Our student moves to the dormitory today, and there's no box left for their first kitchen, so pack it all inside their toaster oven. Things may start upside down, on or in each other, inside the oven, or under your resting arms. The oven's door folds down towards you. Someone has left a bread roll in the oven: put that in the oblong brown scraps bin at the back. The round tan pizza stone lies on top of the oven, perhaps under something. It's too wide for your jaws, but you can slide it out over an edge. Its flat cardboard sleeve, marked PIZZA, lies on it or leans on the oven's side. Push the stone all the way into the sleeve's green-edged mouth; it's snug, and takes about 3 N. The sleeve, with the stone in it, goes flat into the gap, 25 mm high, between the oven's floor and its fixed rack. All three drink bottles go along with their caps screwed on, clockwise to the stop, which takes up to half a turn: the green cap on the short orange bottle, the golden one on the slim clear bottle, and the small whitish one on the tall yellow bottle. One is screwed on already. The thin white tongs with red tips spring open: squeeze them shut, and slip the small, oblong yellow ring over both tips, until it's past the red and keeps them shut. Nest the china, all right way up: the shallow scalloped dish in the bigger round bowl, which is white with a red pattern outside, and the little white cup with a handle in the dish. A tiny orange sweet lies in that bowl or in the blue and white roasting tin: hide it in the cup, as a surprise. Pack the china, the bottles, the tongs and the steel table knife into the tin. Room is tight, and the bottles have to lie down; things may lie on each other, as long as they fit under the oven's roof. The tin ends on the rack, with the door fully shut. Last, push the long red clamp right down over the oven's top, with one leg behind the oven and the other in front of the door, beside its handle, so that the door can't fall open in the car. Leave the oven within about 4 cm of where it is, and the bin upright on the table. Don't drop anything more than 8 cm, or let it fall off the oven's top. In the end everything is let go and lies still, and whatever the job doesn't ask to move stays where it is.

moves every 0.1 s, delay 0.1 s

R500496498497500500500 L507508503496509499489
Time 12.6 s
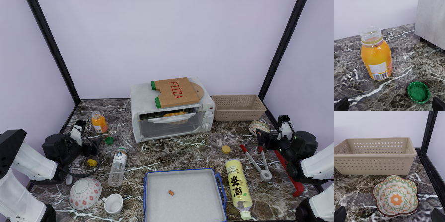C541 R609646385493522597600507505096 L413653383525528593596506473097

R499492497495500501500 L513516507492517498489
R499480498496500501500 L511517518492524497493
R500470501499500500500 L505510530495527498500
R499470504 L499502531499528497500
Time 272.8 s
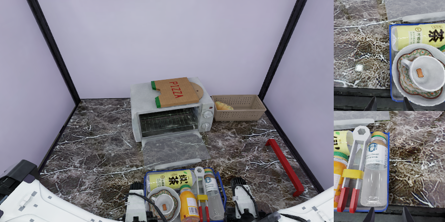C541 R546643304497570571600500505030 L479643297497570571600498506030

hold
hold
hold
R495506506499500503500 L504507506500500498500
R491512512498499505500 L507513512500500496500
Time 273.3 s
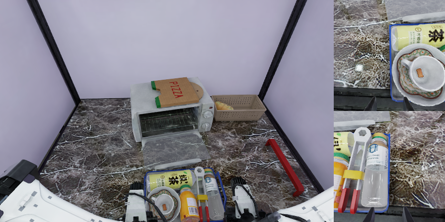C541 R546643304496570571600500505030 L479643297497570571600498506030

R492517518498499505500 L506518517500500496500
R496519521499499502500 L507517520500500496500
R498516518 L508512520500500496500
R497512514 L508508517501501496500
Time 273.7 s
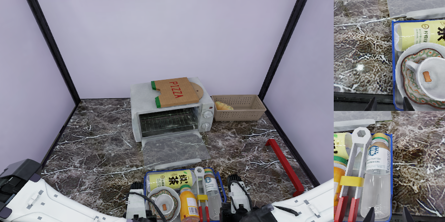C541 R544647308496570571600502504030 L478650301496571570600499507030

R499511512 L508506515501501496500
R500509511 L507505513501501497500
R501508510500499501500 L507503513502500497500
R502508510 L505503513
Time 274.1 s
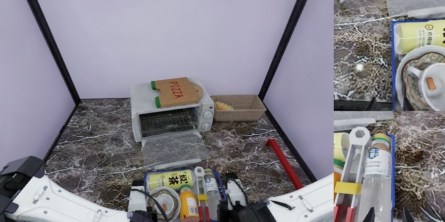C541 R544650311495571571600502505030 L478652304496571570600499506030

R503508510500499500500 L503503513502500498500
R505508510 L502503513
R504506508 L504500510
R502504505 L506498508
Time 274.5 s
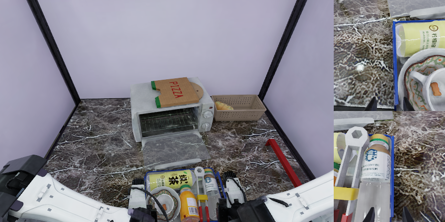C541 R545652313496571571600500506030 L477654306496571570600500507030

R502502504 L506497506
R502502504 L505497506
R502502504 L505497507
R503502504 L505497507
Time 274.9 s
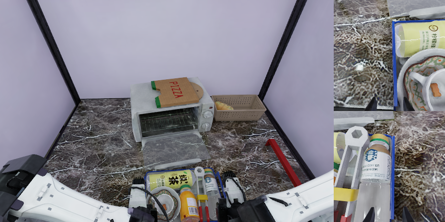C541 R544652313495571571600500506030 L478654306496571570600499506030

R502501503500501500470 L504497506502500498470
R501501502500500500470 L503498504501500499470
R500501500500500500484 L501499502501500500484
L500499501
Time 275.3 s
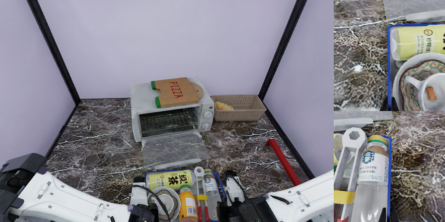C541 R545652314495571571600501506004 L479654307498571571600498505003

hold
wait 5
R504490499501500498497 L496489500501500502498
R507479499501500497497 L492479499501500505498
R507468500501500497497 L492468499502500504498
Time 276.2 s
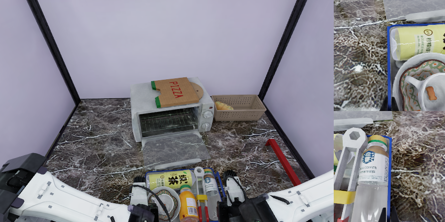C541 R545652314495571571600501506004 L479653307497571571600498505003

R508457502502499497497 L492457499502499504498
R508450503503499496497 L492451499503499503498
R507447504504499497497 L490447500503499503498
R502447504504498499497 L493447499503499501498
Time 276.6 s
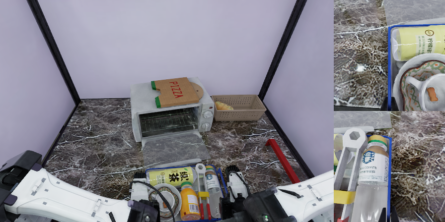C541 R546643314495571570600501506004 L479644307495570571600500508003

R499447505504498501497 L496448499503499499498
R499459504504498501497 L497460499503500498498
R499470504504499501497 L496471500503500498498
R498479503504499501497 L496480501503501498498
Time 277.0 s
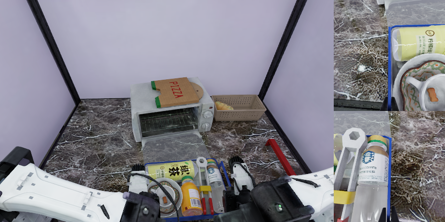C541 R546634314494571570600501507004 L480636306494570571600500509003

R498482504504499501497 L496482501503501498498
R498481504504499501497 L496482501503501498498
R498481504504499501497 L496482501503501498498
R498483504504499501497 L496483502503501499498
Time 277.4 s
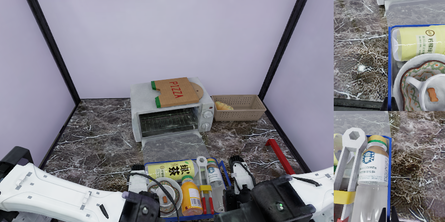C541 R546633314494571570600500508004 L479635306494570571600499509003

R499488504503500501497 L497487503
R501493503503500501497 L499492502
R502496503 L500496502
R503498502 L501498501
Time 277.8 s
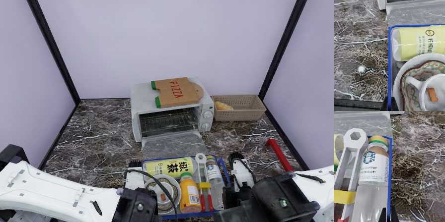C541 R544630314493569572600502509004 L478632307494569572600499509003

R503499501
R503500500
R503501500
R502501500
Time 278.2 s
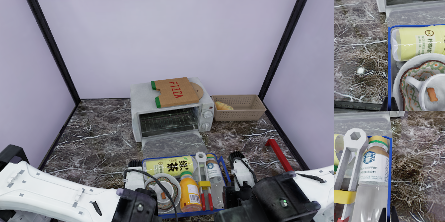C541 R545629315493569572600502509004 L479631307495568573600498508003

R502501499
R502502499
R502502499
R502502500
R502502500
R502502499
R494501510499500504497 L502501509499499498498
R486501520498499508497 L505501518499498496498
R484500536499497508497 L504501532500498496498
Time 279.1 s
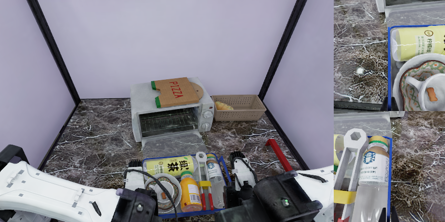C541 R545629316492569572600502510004 L479631308495568573600498509003

R482501549499496507497 L503502543500497496498
R481501556500495505496 L502503549501497496498
R481501559500494504496 L502503551501496496498
R482501561500494503496 L501503552501496497498
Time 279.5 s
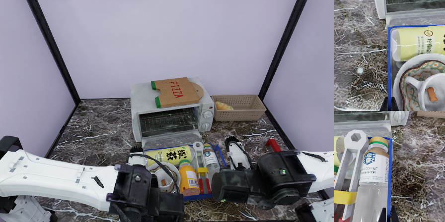C541 R544629331489569571599503512004 L478631321493570572599497512003

R483501562501493503496 L501503554502496497498
R485501560501493502496 L499503552502497498498
R486502558502493501496 L497503550502497499498
R487502550502494500496 L494502543502497500498
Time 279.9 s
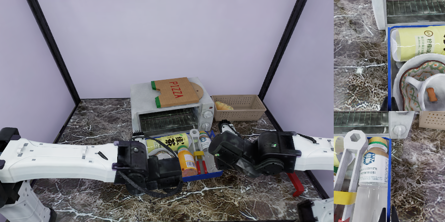C541 R544629348488570571599502515004 L478631335492570571599496515003

R489503544502495499496 L493502537502497501498
R491501531501496499496 L495502525
R492499522502496499497 L497502516
R494499516502497499497 L498502511
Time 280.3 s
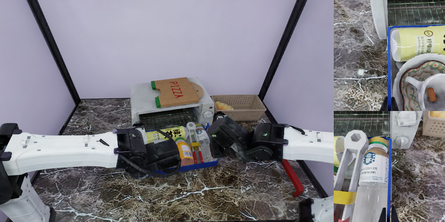C541 R542630355486569571599503517004 L477631342490570571599498516003

R495500513501497499497 L498502509
R495500513 L498502509
R495500513 L498502509
R495500511 L498502508
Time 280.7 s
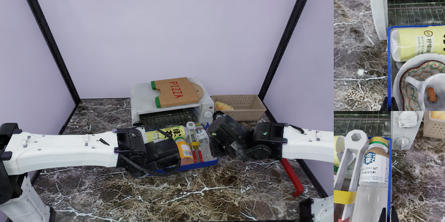C541 R542630356486569570598502518004 L477632343490570571599498517003

R496499509 L499502507
R496499509 L499502507
R496499509 L499502507
R496499508 L499501506
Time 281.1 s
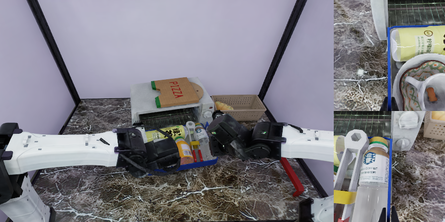C541 R542630357486569571598502518004 L477632343490570571598497517003

R496499505 L499500504
R497499502 L500499503
R498498501 L500498502
R498498500 L500498501
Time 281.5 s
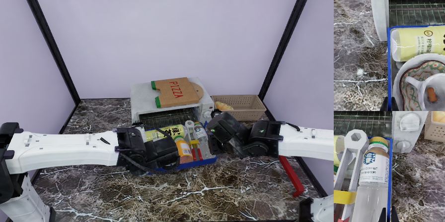C541 R541630359486569570598501519004 L476633344489569571598497518003

R498498500 L500498501
R498498500 L500498501
R498498500 L500498501
R498498500 L500498501
R498498500 L500498501
R498498500 L500498501
R498498500 L500498501
R498498500 L500498501
R498497502502500502497 L499496502502500502498
R497495504504500504497 L499493503503500503498
R497495505504499504497 L502491504504499502498
R497496505504499505497 L506489504505499501498
R495498511503499505497 L506491511503500500498
R494500518502499504497 L506493518502500499498
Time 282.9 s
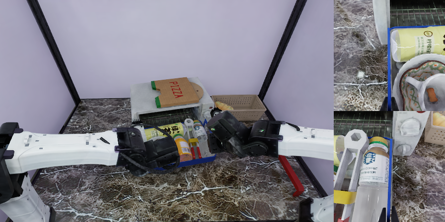C541 R540629360484567572598502520004 L476631345487566574598498518003

R494502527501499504497 L505496528
R492502534501499503497 L503497535
R492501538 L503498539
R493500538 L504499539500501497498
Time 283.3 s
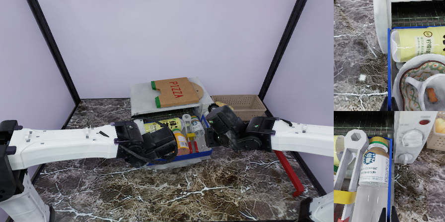C541 R538629369483566573598503520004 L474630354486565575598500518003

R493502538 L504501539499501496498
R494504538 L504503539498501497498
R494506538499499501497 L504505540498501497498
R493507539 L503505541498501498498
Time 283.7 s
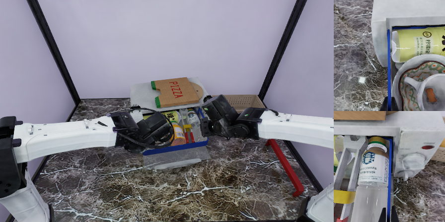C541 R536629380484566573598502520004 L472630365486565575598500519003

R494505538 L503503541498502498498
R494502538 L502501540498502498498
R495501533 L502501535498502498498
R495500530 L502502531498502498498
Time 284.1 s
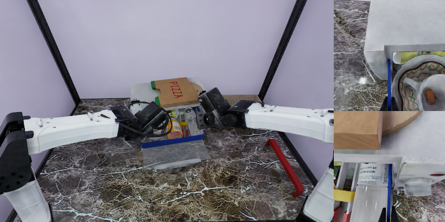C541 R534631390485568572598502519004 L470632375486566574598500519003

R497502523500499502497 L503504524497501498498
R498503519 L503506520497501498498
R499502513 L504505514497501498498
R499501509 L504504510497501498498
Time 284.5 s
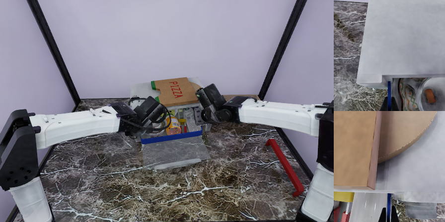C541 R534633395485569571598502519004 L469633380486566573598500519003

R500499507501499503497 L505502508498501498498
R500499507501499503497 L505502508498501498498
R500499507501499503497 L505502508498501498498
R500499507501499503497 L504502508498501498498
R499499507 L504502508497501498498
R499499506 L504502508497501498498
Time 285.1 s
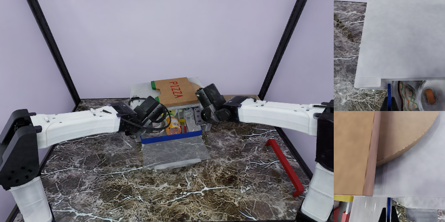C541 R534633395484569571598502520004 L469633380486566574598500519003

R499498505 L504502508497501498498
R499498504 L504502507497501498498
R499499503 L504502506497501498498
R499498502 L504502506497501498498
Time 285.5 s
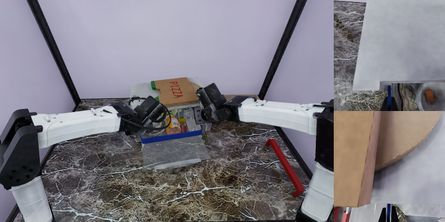C541 R534633396483569571598502521004 L469633380486566574598500519003

R499498502 L504502506497501498498
R499498502 L504502506497501498498
R499498502 L504502506497501498498
R499499502 L504502506497501498498
R499499501 L504502506497501498498
R499499501 L504502506497501498498
L504502505497501498498
L504502505497501498498
L504501505497501498498
L504502505497501498498
L504502505497501498498
L504502505497501498498
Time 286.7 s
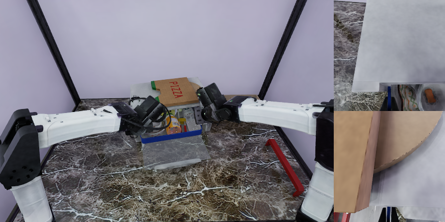C541 R534633396483569571598503521004 L469633380486566574598500519003

L504501505497501498498
L504501505497501498498
L504501505497501498498
L504501505497501498498
L504501505497501498498
R500499500500501500519 L504501505497501498520
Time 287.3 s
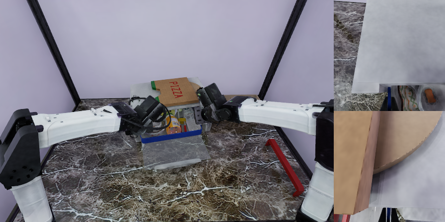C541 R534633396483568571598503521004 L469633381486566574598500519003

R500499500500501500519 L504501505497501498520
R500500499500500499516 L505502504497501498517
R508505497498501494500 L512508502496504495500
R509505497498500494500 L514510502496504494500
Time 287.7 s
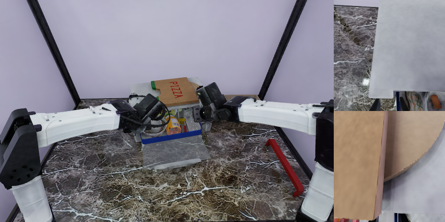C541 R531631397479566572598509520021 L466631381481565574598504521022

R509505497498500493500 L514510502496504494500
R509505497498500493500 L514510502496504494500
R509505497498500493500 L513509502497503495500
R508505497498500493500 L512509502498503495500
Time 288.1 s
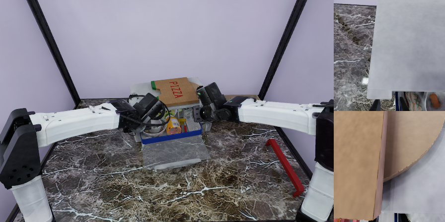C541 R531631397479566572598509520021 L467631381484567573598502520022

R509505497498500493500 L511508502499502497500
R508505497498500494500 L508506501
R508505497498500494500 L505504501
R508505497498501495500 L503501501
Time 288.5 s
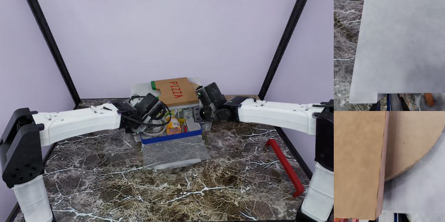C541 R531631397479566572597507521021 L469633382487569572598500518022

R507504497498501496500
R507504497498502496500
R507504498498502497500
R507504498498502497500
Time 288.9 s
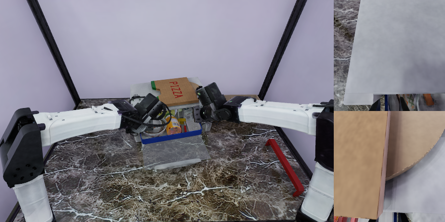C541 R531631397479566572597506522021 L470634382487569571598500518022

R507504498498502497500
R507504498498502497500
R507504498498502497500
R507504498498502497500
R507504498498502497500
R507504498498502497500
R509501489498502497500 L500497493
R512498481498503496500 L499495486501499502500
R515495472498503496500 L500494479
R518493464498503495500 L500492472
R516492451496501497500 L497490464499499504500
R500495438493495502500 L496490455497500506500
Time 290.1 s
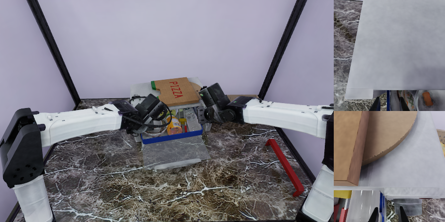C541 R540629393490566575599498515022 L471633380487567573598498519022

R489483446492489505500 L495486445497500506500
R473472457491482510500 L496481439499500505500
R464463487492477512500 L506480442504499501500
R459454509493473514500 L514480448509498498500
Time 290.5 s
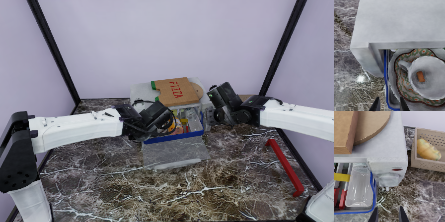C541 R543619385490566575599497515022 L476629368489566574598497518022

R460453527496469514500 L519494469514498501500
R461464536497465512500 L522506488517498504500
R461479538498460509478 L528516501521497507500
R458484541501457509478 L535523504523498508500
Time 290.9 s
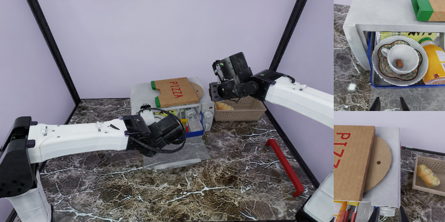C541 R545602403477561576596504526011 L485629365489554583598492518022

R458488543505455509490 L535522499524498508500
R457490544509453509500 L534517493525499506500
R454497542511453509500 L529516489524498505500
R451499543513454510500 L525518486523497505500
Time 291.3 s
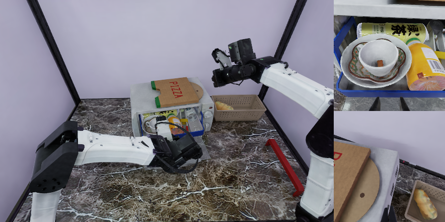C541 R548602424462558572589501546000 L497639367486534593598490518022

R448506534512458510500 L518520486518498506500
R446511527511461510500 L514519487514499506500
R446511512509466510500 L503512493509500508500
R447505505507471510500 L494511497505500512500
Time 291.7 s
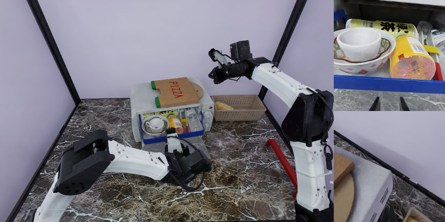C541 R547611441449554567579498562000 L504646368484519597597487519022

R449495493506475510500 L490510494501501514500
R451484487506477511500 L492510491500501514500
R454482482504479511500 L491510491499501512500
R455482482504480511500 L490510490498501512500
